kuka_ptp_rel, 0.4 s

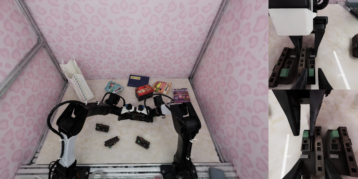R joints 12 113 58 -14 -49 -63, 343 -103 17, 7 79 -61, 100 -10 -1, 41. L joints -30 121 71 -6 52 49, 334 -41 46, -10 -86 -51, -99 11 1, 24. Camera -121 -61 880, 65 0 -76, -1 -100 -1

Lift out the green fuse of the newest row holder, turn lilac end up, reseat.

R: PTP_REL {A1 -0.08, A2 -0.05, A3 -0.35, A4 0.62, A5 -0.23, A6 -0.04}
R: GRIP(0.0)
L: PTP_REL {A1 -0.02, A2 0.11, A3 0.09, A4 0.04, A5 -0.03, A6 -0.03}
L: GRIP(23.8)
